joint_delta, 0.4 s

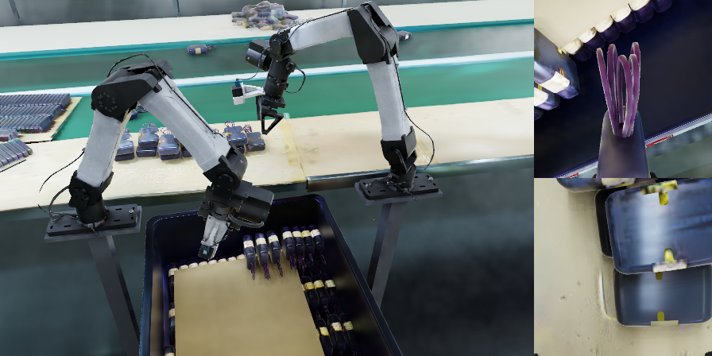R joints 45 111 88 -57 -15 -41, 256 -66 91, -7 30 -95, 100 -4 -8, 94. L joints -112 117 67 -53 -31 92, -28 83 -6, 55 0 -84, 40 88 26, 25. Camera -813 116 697, 79 -14 -60, -18 -98 0

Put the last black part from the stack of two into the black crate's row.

R460526443609498418501 L579474505553634473489
